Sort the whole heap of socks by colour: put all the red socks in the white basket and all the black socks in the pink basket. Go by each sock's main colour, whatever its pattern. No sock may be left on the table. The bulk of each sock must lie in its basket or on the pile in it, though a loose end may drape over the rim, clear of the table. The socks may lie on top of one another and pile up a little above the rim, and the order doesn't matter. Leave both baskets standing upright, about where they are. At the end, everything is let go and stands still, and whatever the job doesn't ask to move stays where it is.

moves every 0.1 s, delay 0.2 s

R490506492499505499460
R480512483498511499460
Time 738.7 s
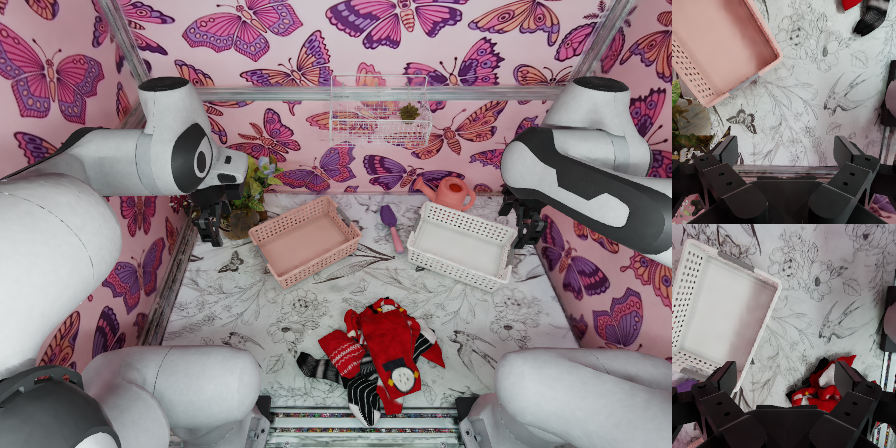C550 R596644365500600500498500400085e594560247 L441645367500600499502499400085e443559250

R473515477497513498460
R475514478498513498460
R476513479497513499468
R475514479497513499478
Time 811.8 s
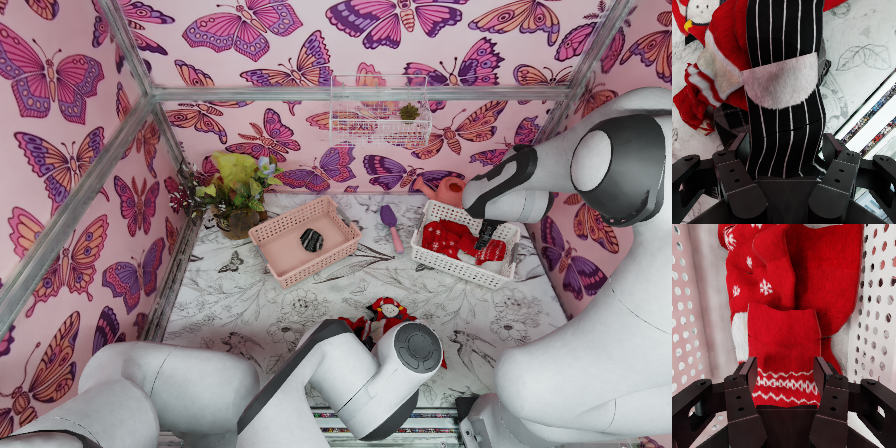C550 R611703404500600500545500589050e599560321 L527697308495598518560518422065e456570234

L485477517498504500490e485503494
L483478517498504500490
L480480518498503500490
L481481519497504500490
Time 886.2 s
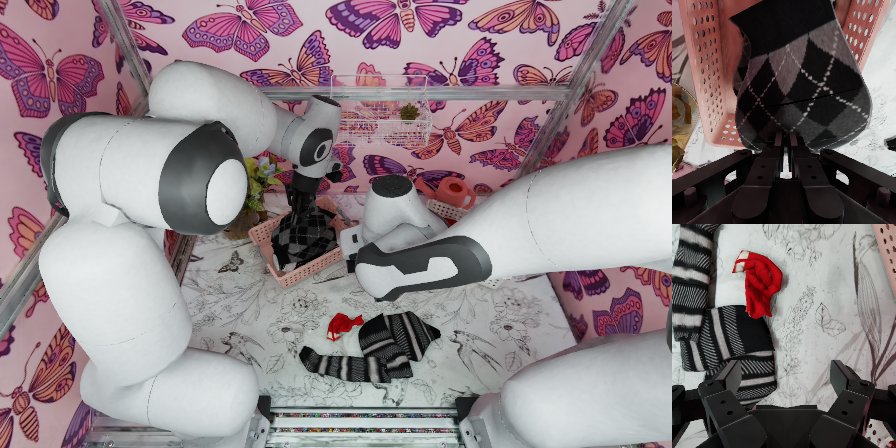C550 R525685354500600500488500599078e585552283 L475678402473593477564500423004e453560320

R474518487500495500500 L498518511
R474520488500495500500 L498518510501502500496
R479525492500495500500 L498519508
R482528492500495500500 L499520505
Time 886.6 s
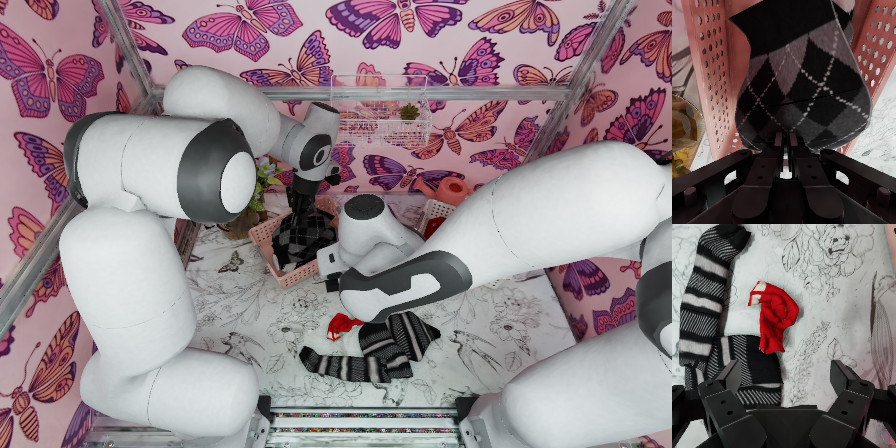C550 R514691348500600500480500598078e581553290 L474686407473593477563500422004e454563326

R489529496500496500500 L500517503
R493525499501496500500 L500514502
R496520501501497500500 L500509502
R497511501 L500505502
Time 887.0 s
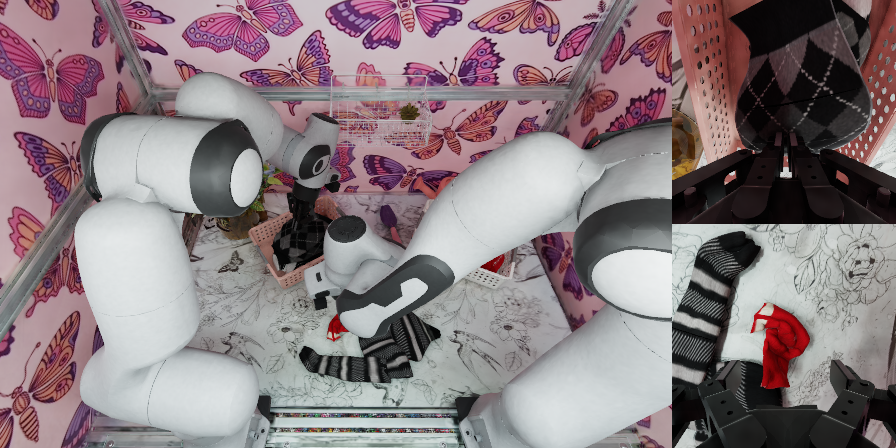C550 R508702345501600500473500596078e575556303 L474693409472594478562500422004e454566330

R498509501 L500505501
R499509501501499500500 L500505501
R499512500 L500506501
R499511501 L500505501
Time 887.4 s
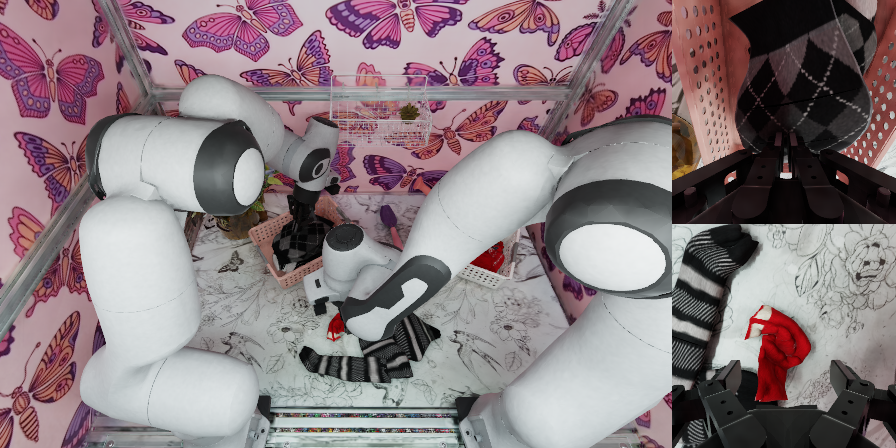C550 R507707345501600500471500596078e573558309 L474696409472594478562500422004e455567331

R499507502 L500503501
R498507501 L500503500
R498508501500499500500 L500504500
R499508501 L500504500
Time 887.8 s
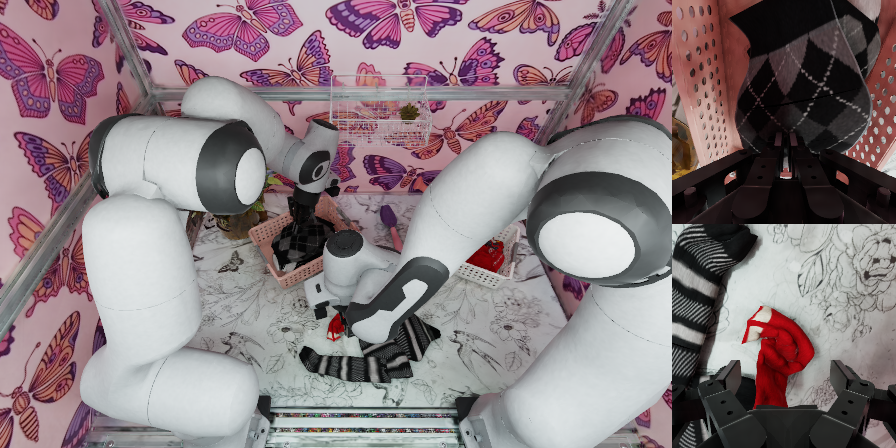C550 R508711345501600501471500596078e571560312 L474697409472594478562500422004e455568332

R499505501 L500503501
hold
hold
hold
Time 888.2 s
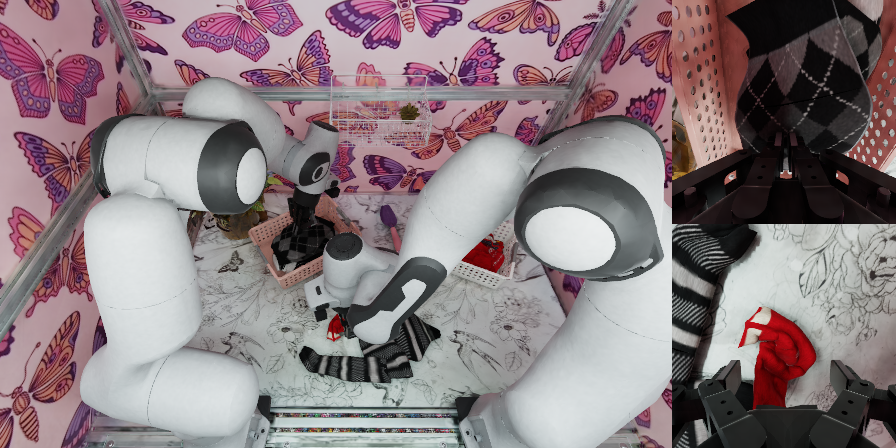C550 R507713345501600500470500595078e570561315 L474698409472594478562500422004e455568333

hold
R500503500500499500500 L501500500500499500540
R500506499500498500500 L500499500500499500540
R500507499 L500499500499500500540
R500507500499499501500 L500499500499500500534
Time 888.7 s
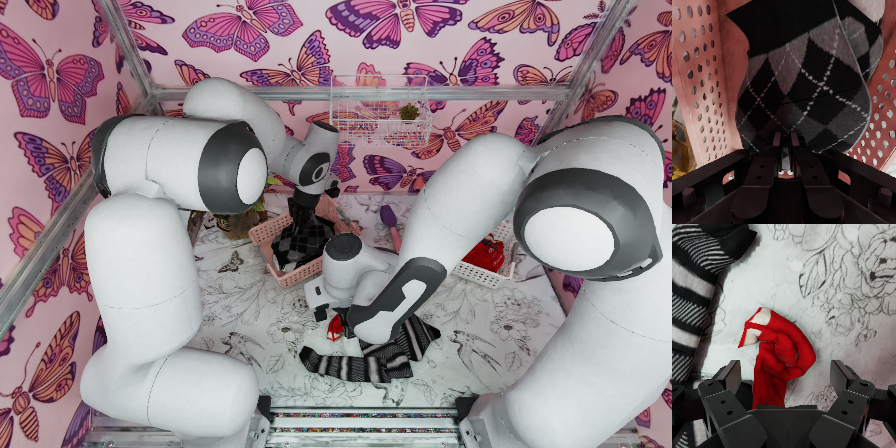C550 R507714345501600500469500595078e570562315 L474698409472594478563500422011e455568333

R500506500499498501500 L501499500500500500526
R500506500 L501500500500500500517
R500506501 L501500500500500500508
R500507501
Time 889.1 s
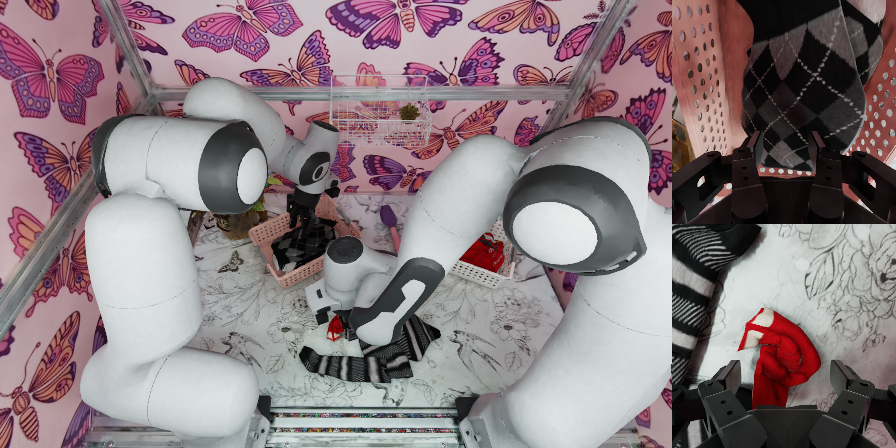C550 R508717344500600499467501594078e568563317 L474698409472593478563500422046e455568333

R499506500
R499505500
R499503501
R500504500
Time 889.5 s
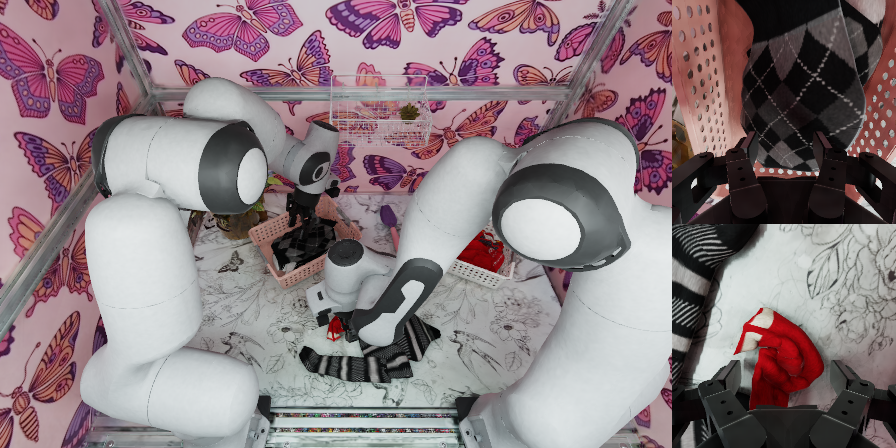C550 R508719344500600499466501594078e567564319 L474698409472594478563500422050e455568333

R500505500
R499505500
R499504501
R499503500
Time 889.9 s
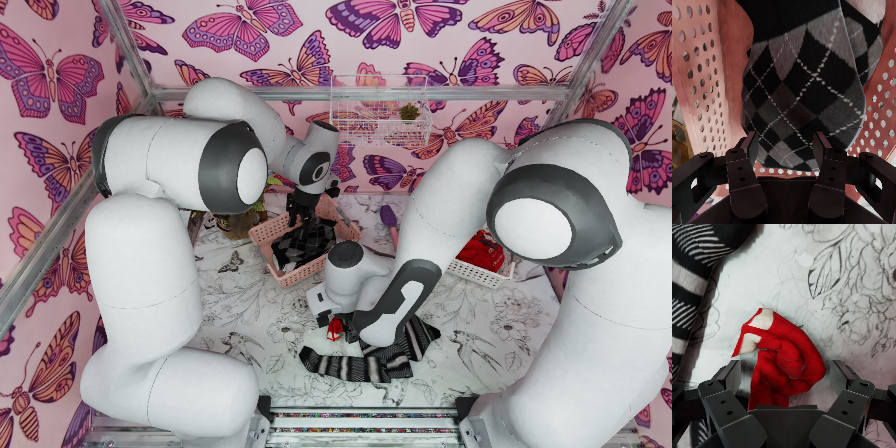C550 R508721345500600499466501594078e566565320 L474698409472594478563500422050e455568333

hold
hold
hold
R500497500500500500460
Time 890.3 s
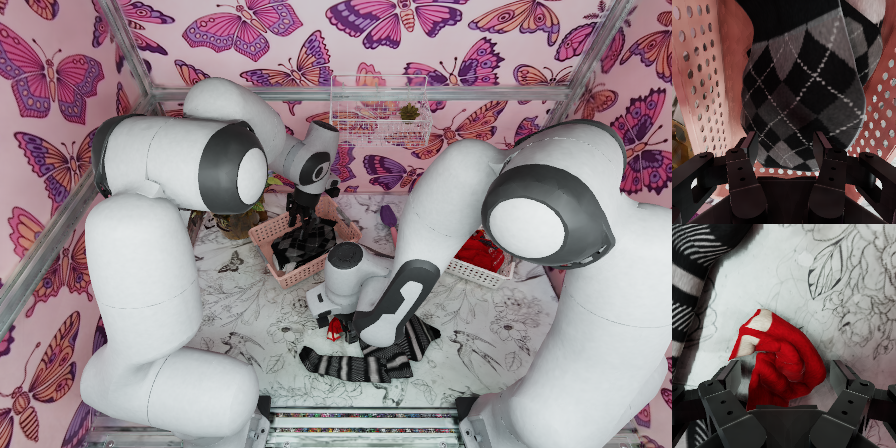C550 R508722345500600499466501594078e566566321 L474698409472594478563500422050e455568333

R500493500500500500460
R500492500500500500460
R501493499500500500460
R501496499500500500460
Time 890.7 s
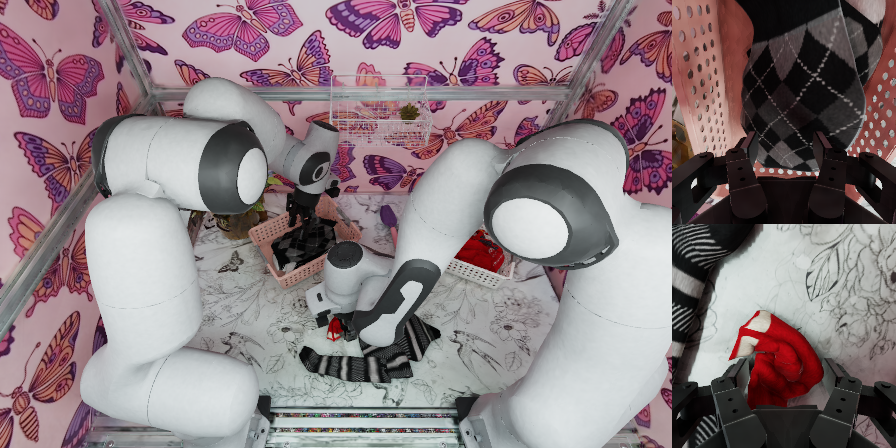C550 R507720345500600500466500594060e566565320 L474698409472594478563500422050e455568333

R501497499500500500460
R502486500500500500464
R502476499499500500474
R507466501500500499478
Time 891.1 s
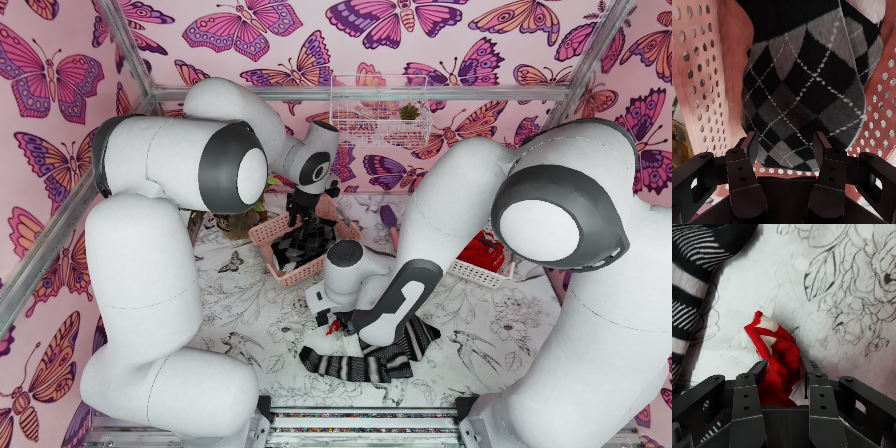C550 R507718345500600500467500594024e568564318 L474698409472594478563500422050e455568333

R511465501500500499478
R511472500499500500478
R514474501
R518474503
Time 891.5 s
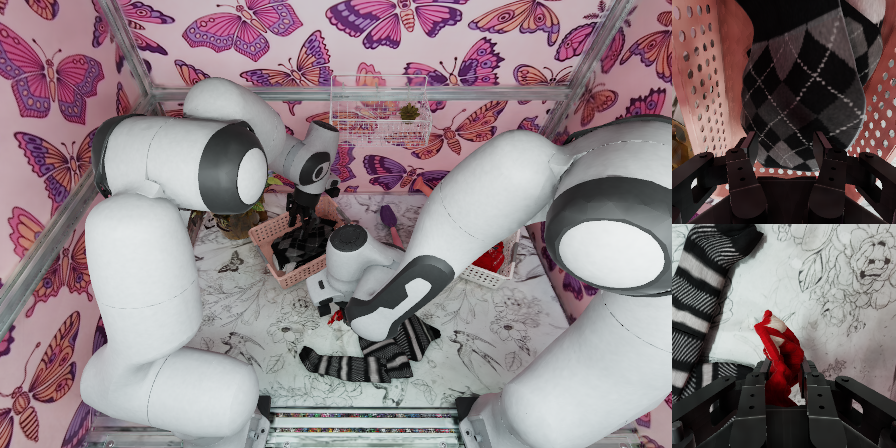C550 R509706346500600501467499594022e574557307 L474698409472594478563500422050e455568333

R518475503
R520476502
R522478502
R522480504
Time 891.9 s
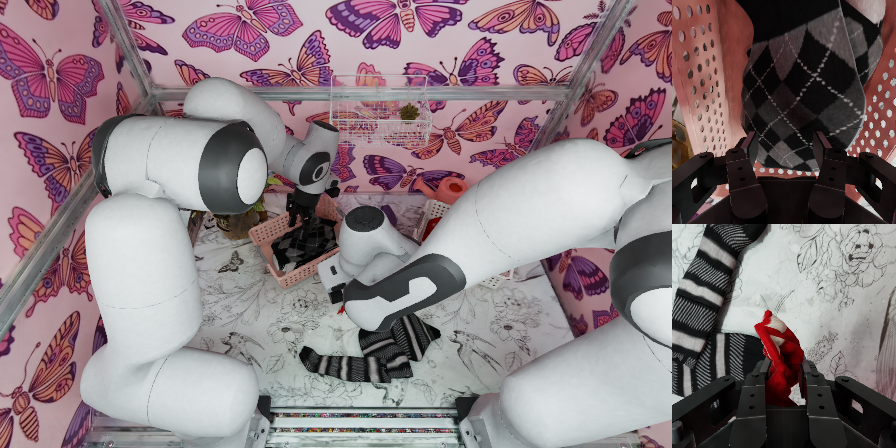C550 R516695347500600500467500594022e580553292 L474698409472594478563500422050e455568333

R524476504 L500486500
R528473504 L500473500
R500500500 L500500500
R500500500 L500500500500500500500
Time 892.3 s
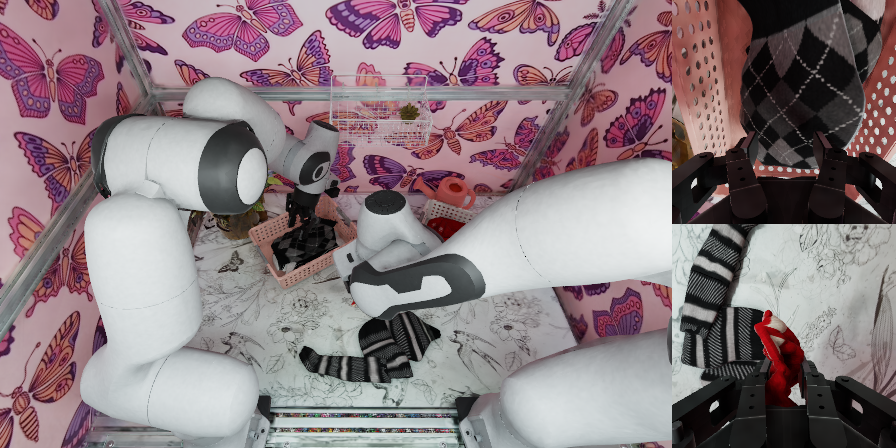C550 R525686350500600500467500594022e584552280 L474698408472593477563500422050e455568333

R498505499 L498501502
R513490507 L497505504
R501496498 L496504504
R497504495 L494503502
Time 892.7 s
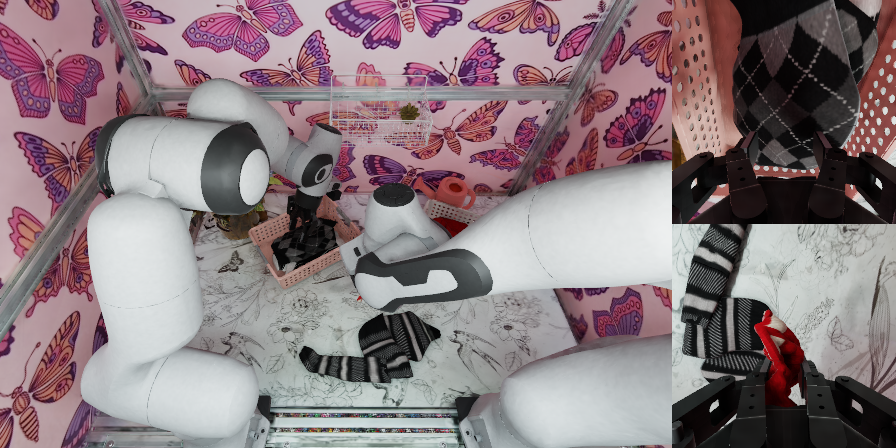C550 R527684351500600500467500594022e586552278 L474699407471593476563500422050e456569333

L493501498
L492501497
L492501497
L493501497
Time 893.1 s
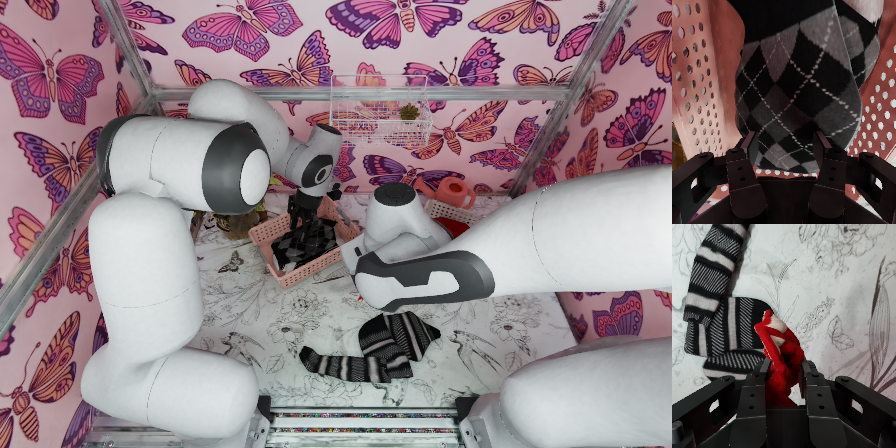C550 R527684350500600500467500594022e586552277 L475699408471593477562500422050e456569333

L493502497
L493502498
L493502498
L496501499
L498500499
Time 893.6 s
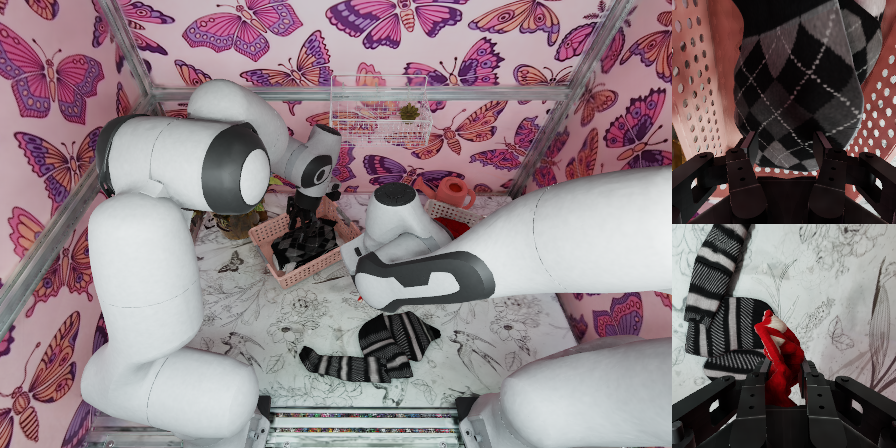C550 R527684350500600500467500594022e586552276 L474700407471593476563500422050e456569333

hold
hold
hold
hold
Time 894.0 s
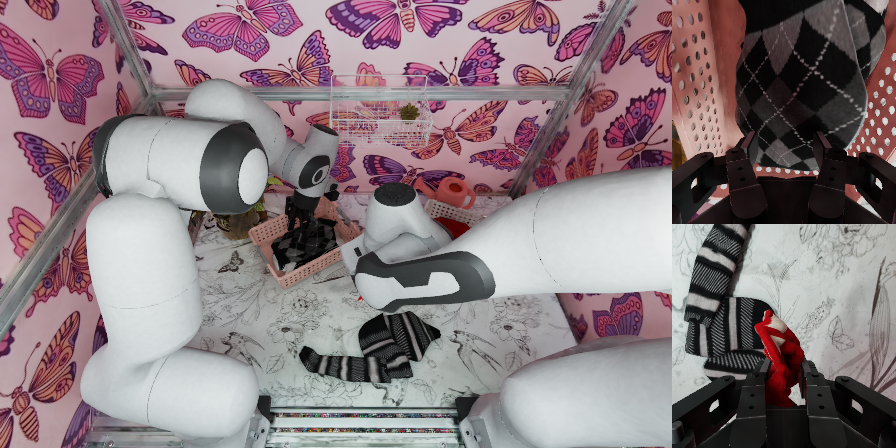C550 R527684350500600500467500594022e586552276 L473700407471593477563500422050e455568332

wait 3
R508500508500502500490 L500499499504500495500
R515500515500504500490 L501499498508500490500
R521500521501505500490 L499493494511500486500
R520500520501505499490 L500489493511500486500
R519500520500505499490 L502482494511500486500
R519500521500505500490 L502479494511500486500
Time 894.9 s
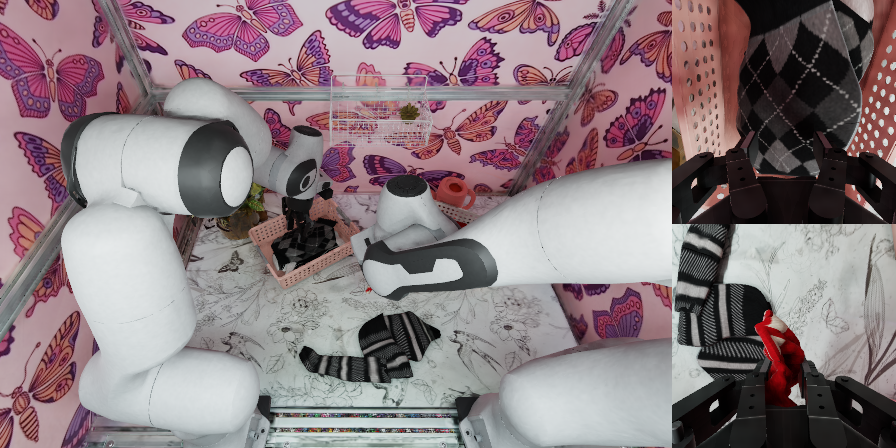C550 R533684356500600500472500596022e586552277 L473698407486598488563499422050e451563326

R518500521500504500490 L502471494506500492480
R517501519500504500490 L502467493501500498480
R511501512 L505475498499501501484
R512501514500503499490 L507481489499502501493
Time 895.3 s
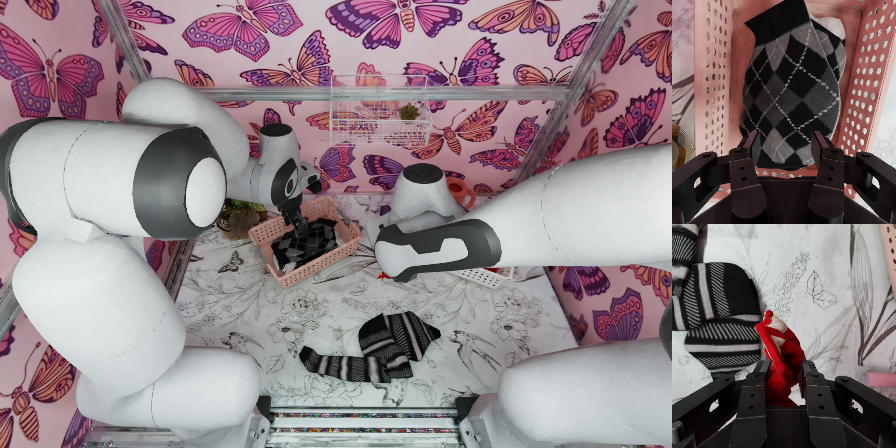C550 R541684363500600500480500598022e587552280 L473688404501600500563499422042e448556312

R515501517500504499490 L507485477499503501500
R513501514500503500490 L507485481
R513501514500503500490 L509489480500504502500
R514500516500504499490 L509498476498506503500
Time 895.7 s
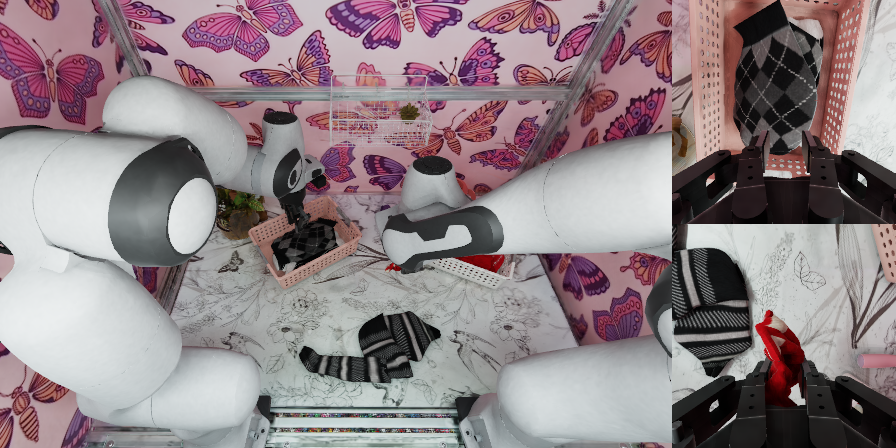C550 R547684369500600500485500599022e587551283 L476679399500600499560500420030e449554304

R520500522500505499490 L514500467498507503500
R521501523500505500490 L513498467499506503500
R519501520500505500490 L511502468499506503500
R519500520500505500490 L512505469499507504500
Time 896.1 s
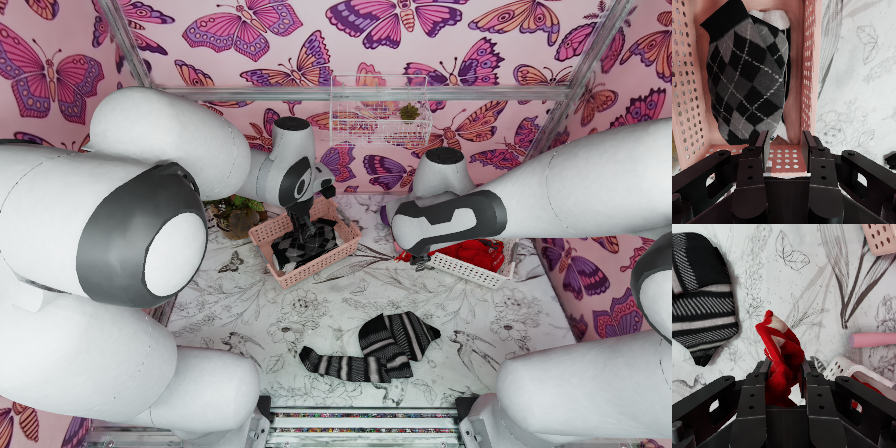C550 R554684376500600500491500600022e587551287 L480678388496600498553500415030e449552295

R520501521500505499490 L512504469500507504500
R520501521500504499490 L512503470500507503500
R520501520500505499490 L511504469499507503500
R520500520500505500490 L512505469499506503500
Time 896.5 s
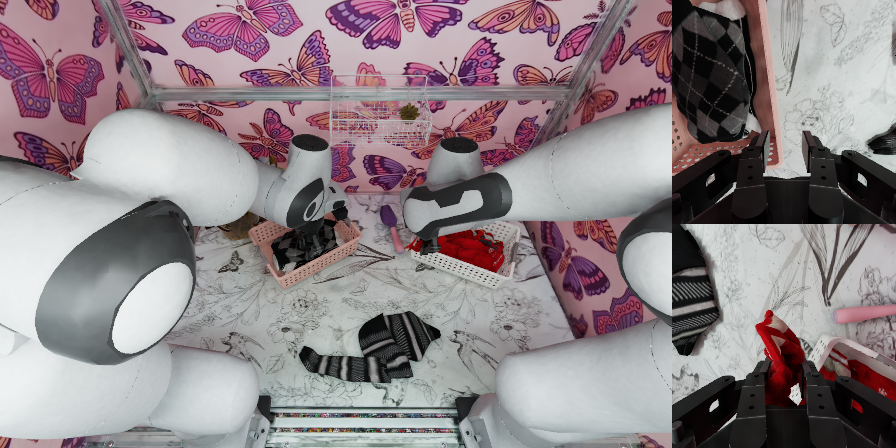C550 R562683384500600500499500600022e588552292 L485679375491600498544502410030e450552287

R520501521500505500490 L513505469499506504500
R520501521499504499490 L513504469499507503500
R520501521499504499490 L512504469499507503500
R520500521500505499490 L511504469499506503500
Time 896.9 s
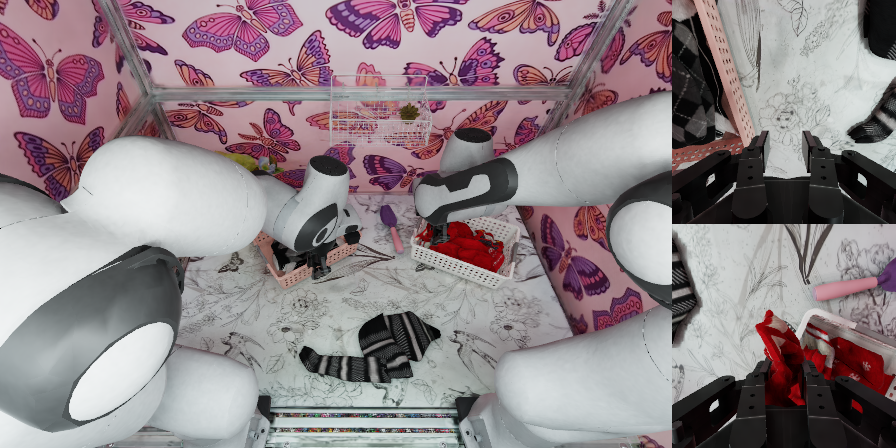C550 R570683391499600500506500600022e590552297 L490682362486599497534502406030e450552279

R520501520500505500490 L512504469499506504500
R520502520500505499490 L513504469499507503500
R520501521500505499490 L513504469499507503500
R520501521500505499490 L511504469499506503500
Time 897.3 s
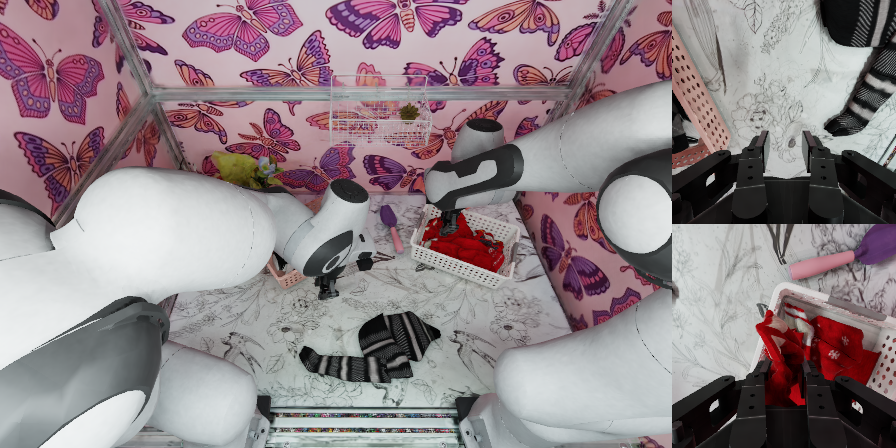C550 R578683399500600500513500599022e592553303 L495684350481598498524502403030e449552273

R520501520499505500490 L512504469500506504500
R521501520499505500490 L512504469500507503500
R521503521500505499490 L512506469499507503500
R520505520500505499490 L511507470499506503500
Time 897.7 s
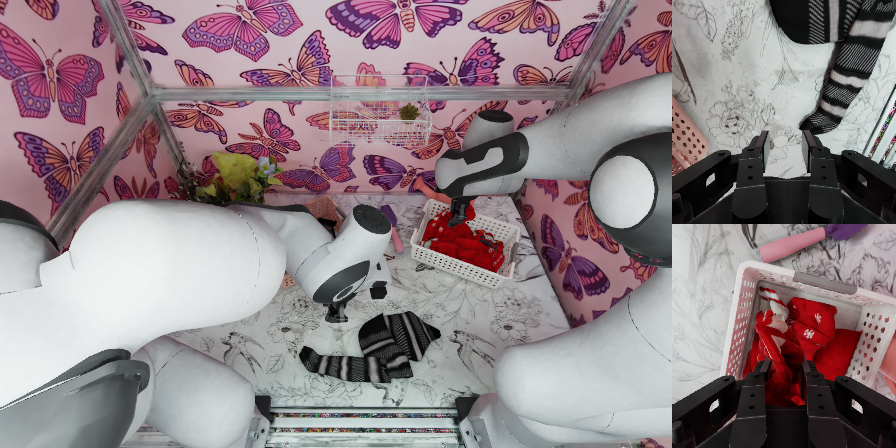C550 R586683407500600500521500598022e594555309 L500686337477597499513502401030e448553269

R518512518500505499490 L512510471499506504500
R517516517500505500490 L513513470499507504500
R514520514500504499490 L512518473499507503500
R511522512500503499490 L511520477499507503500
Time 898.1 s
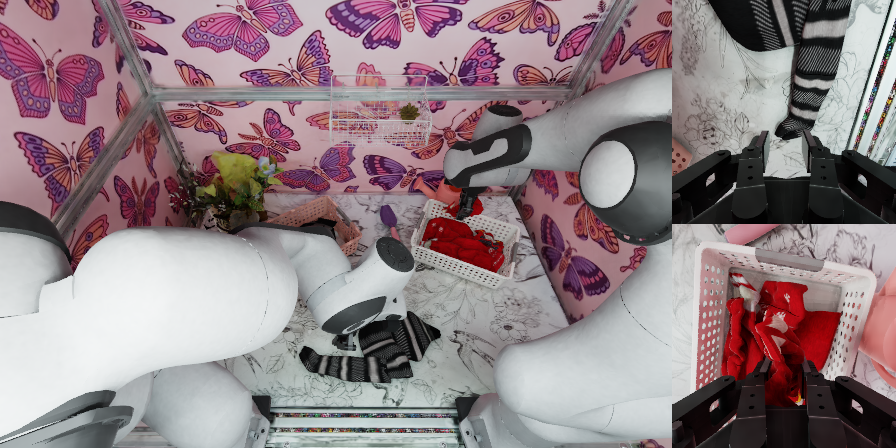C550 R594686414500600500528500596022e596558316 L504689324472596501503501400030e448553268

R506514507 L506513488500503502500
R504514505 L504514494500503502500
R503513503 L503516497500505502500
R504518503 L504521492499504502500
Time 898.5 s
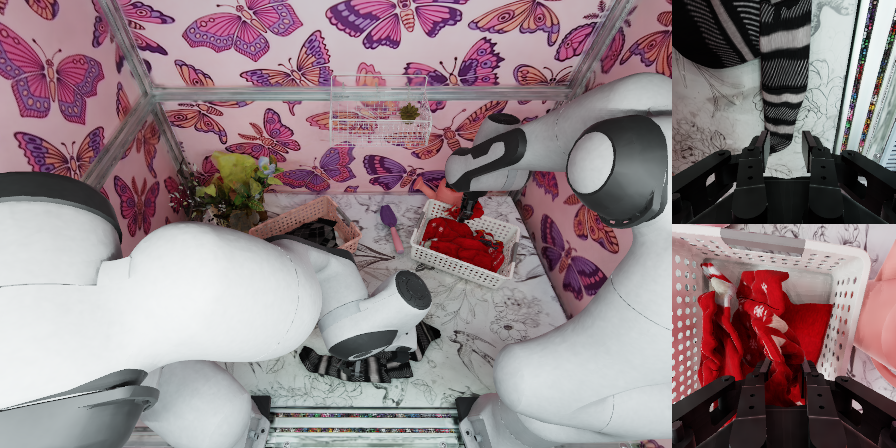C550 R597693418500600500531500595021e598561323 L507696316468595502495500400030e453553275

R504512503 L504512496
R503507502 L502507502
R501505501 L501508502
R501508500 L501511500500501501500
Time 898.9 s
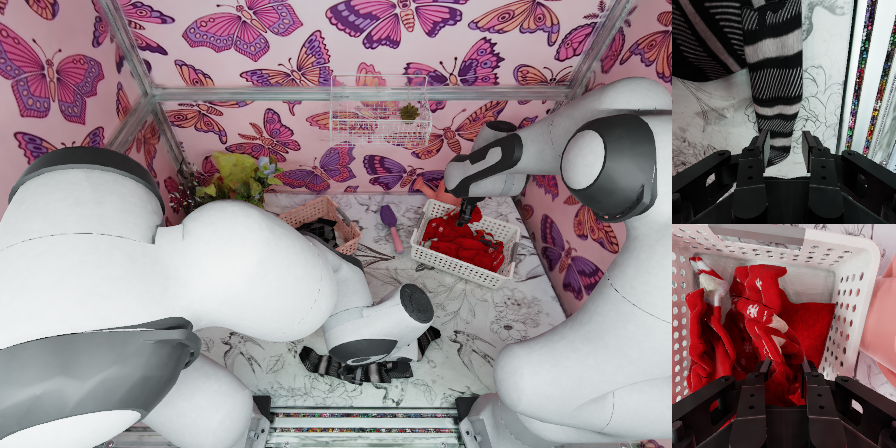C550 R598698419500600500531500595021e599563326 L508702314467594502491499400030e458553283

R501508501 L501510500
R502507501 L502507501
R502507501 L502507500
R502507501 L501507500
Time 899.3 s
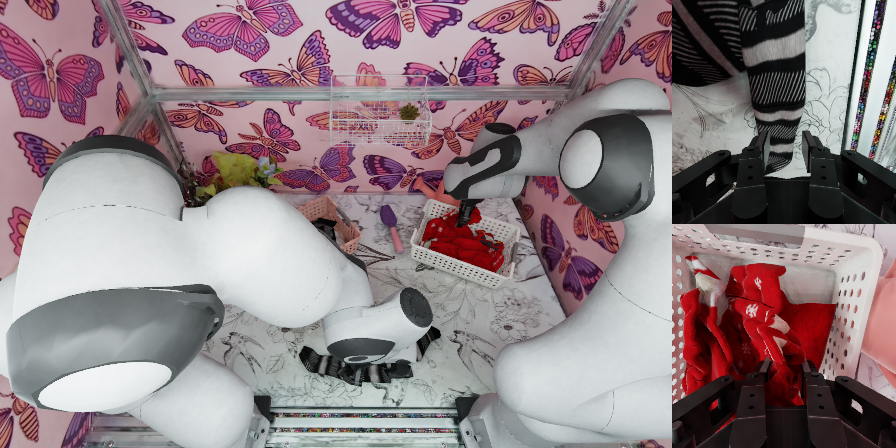C550 R598699419500600500531500595021e599564327 L508706314466594503490499401030e461553288

R501507501 L501506500500501500500
R501505501 L501503500
R501503501
R502502501
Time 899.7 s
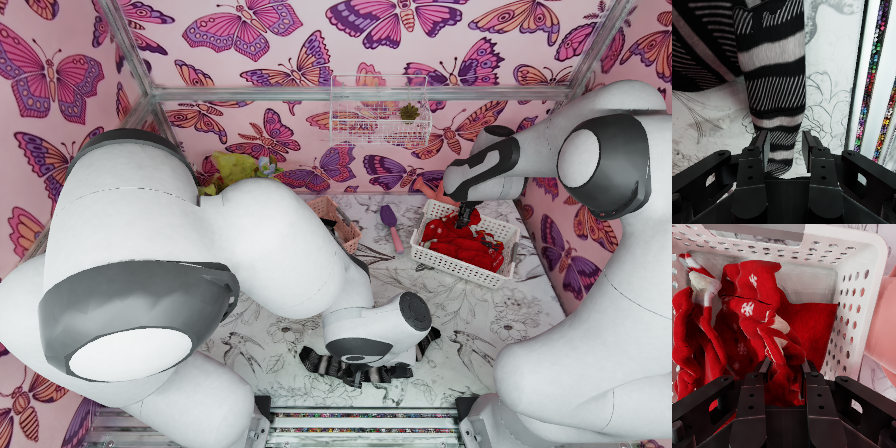C550 R598701418500600500531500595021e599564328 L508709314466594503489499401030e463554292

R502502501
R501501501
hold
hold
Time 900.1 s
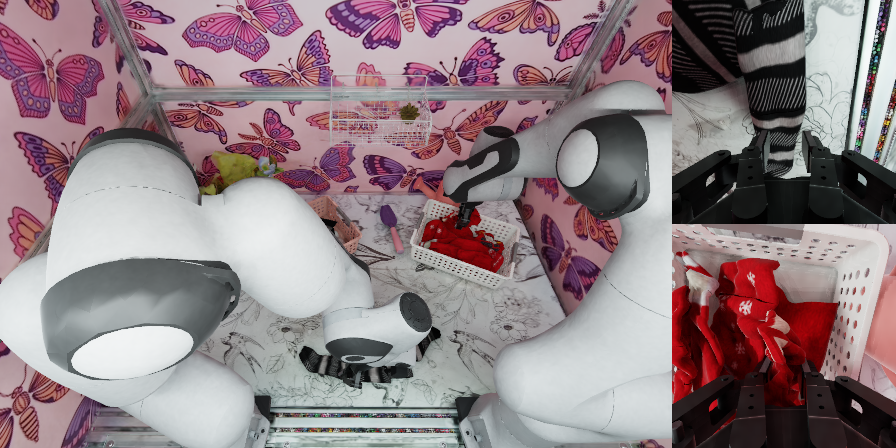C550 R598701419500600500531500595021e599564328 L508709314466594503489499401030e463554293

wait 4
R500500500500500500525 L502503502
R500500500500500500525 L503505503
R500499500500500500525 L504507504
R500499500500500500516 L502504503
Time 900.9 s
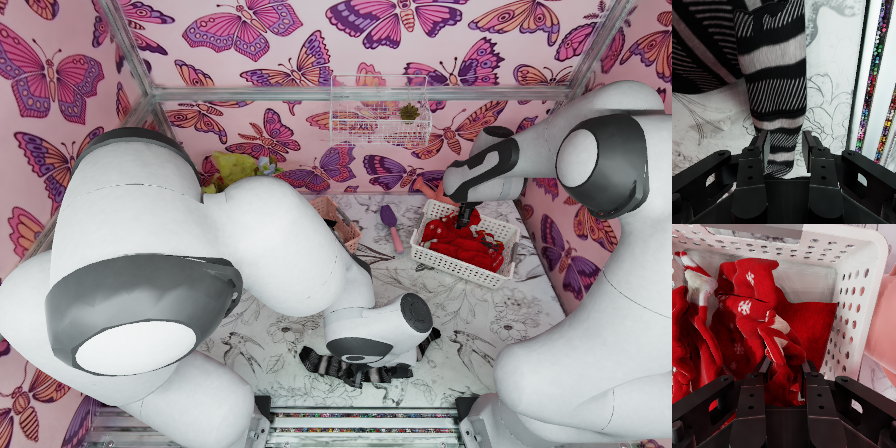C550 R598701419500600500532500595026e599565328 L508709314466594503489499401030e463554294

R500499500500500500507 L502503502
L503504502
L504506503
L503505503
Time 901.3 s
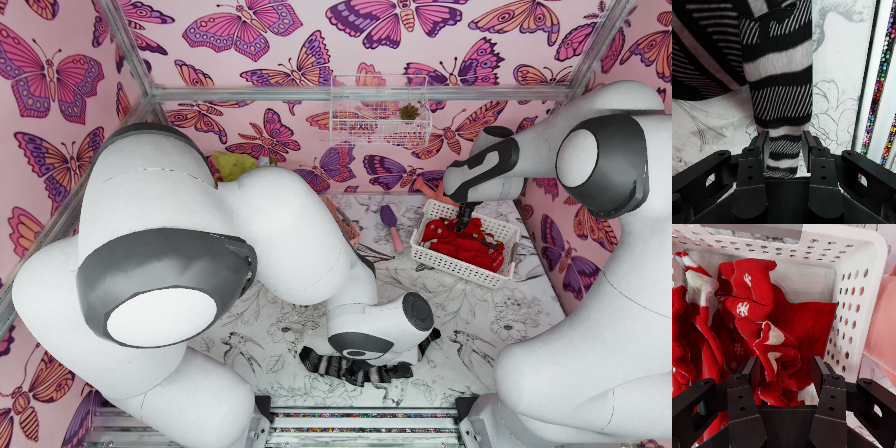C550 R598701419500600500532500595046e599565328 L509711315466594503489499401030e465556299

L501504501
L500504500
L500505499
L500505500
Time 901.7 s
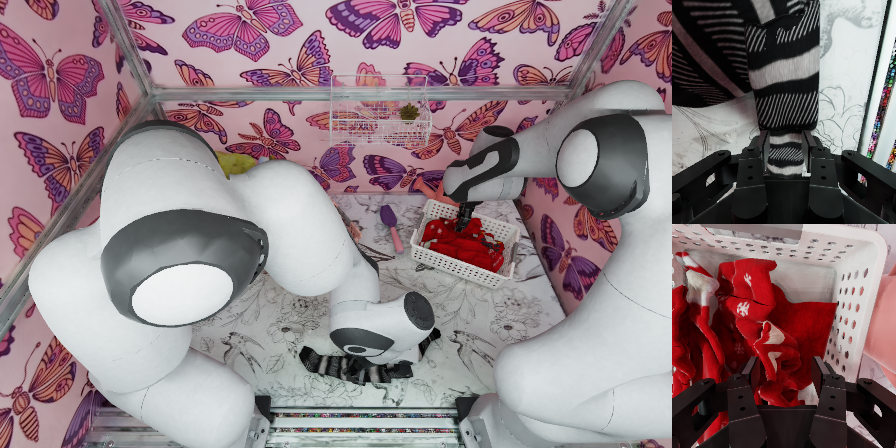C550 R598701419501600500532500595046e599564328 L510713316466594503489499401030e466557303

L501505500
L501505499
L501506499
L501505501
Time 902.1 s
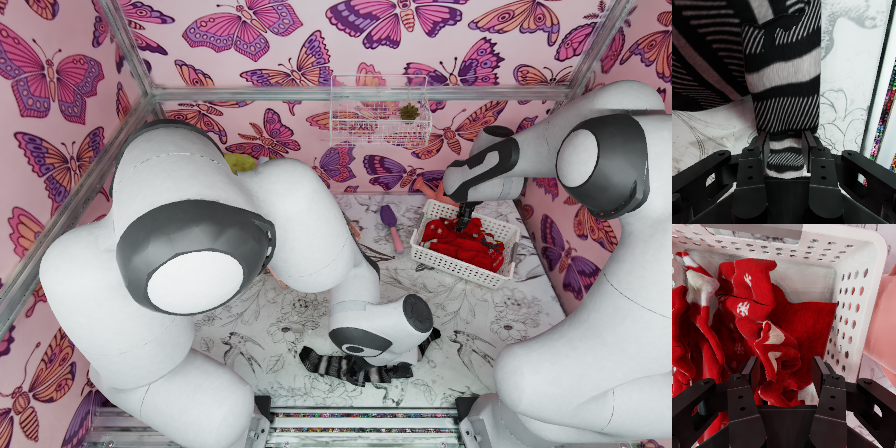C550 R598701419501600500532500595046e599564328 L510715316466594503489499401030e467558305

L500500500
L500500500
hold
hold
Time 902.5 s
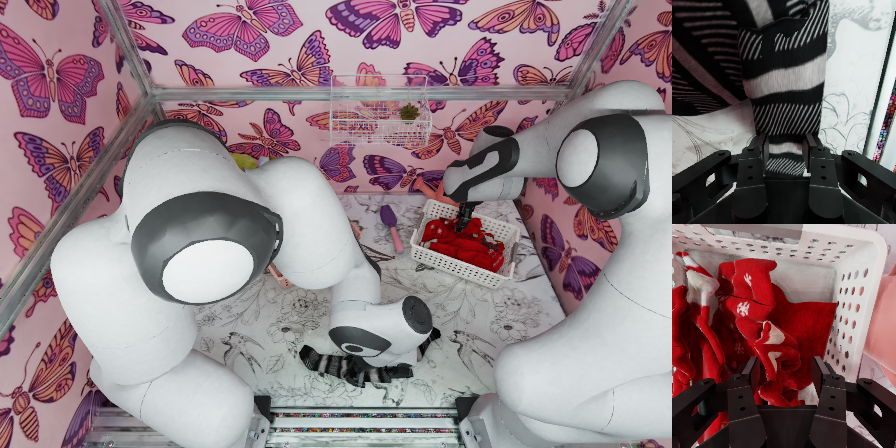C550 R598701419501600500532500595046e599564328 L510716316466594503489499401030e468559307

L500501499500500500470
L500501499500500500470
L500501500500500500473
L499501499500500500482
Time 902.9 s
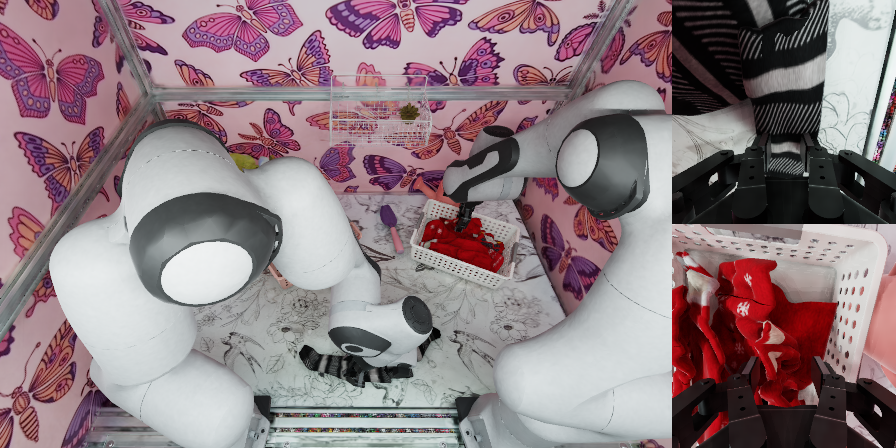C550 R598701419501600500532500595046e599564328 L510716316466594503489499401022e468559307

L499501498499500500492
L499499498499500500495
L499499499499500500495
L499498499500500500495
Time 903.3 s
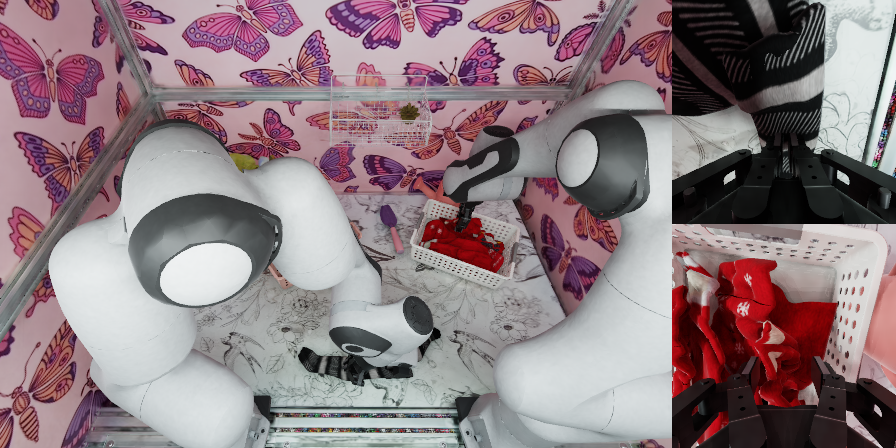C550 R598701419501600500532500595046e599564328 L510716316466594503489500401005e468558307

L499486499
L499474499
L498464502
L497463501
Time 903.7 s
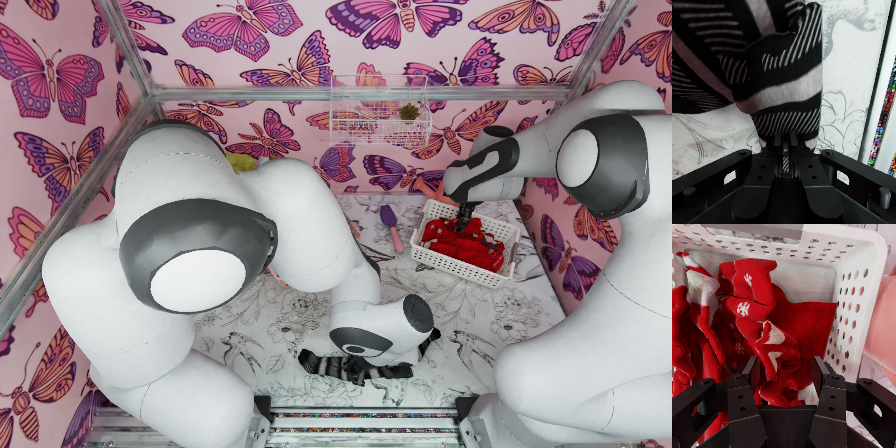C550 R598701419501600500532500595046e599564328 L510713316466594503489499401005e466557302

L497471500
L495472504499496500495
L493471507499493501495
L494472509499494500495
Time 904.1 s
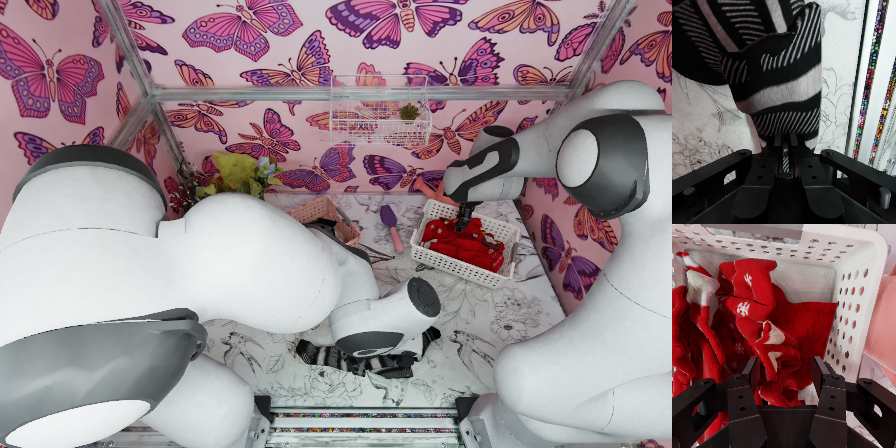C550 R598701419501600500532500595046e599564328 L510699317466594504490500401005e458553282

L493473510500494500495
L489475512499491501495
L489477514499492501495
R500486499 L488476519499492500495
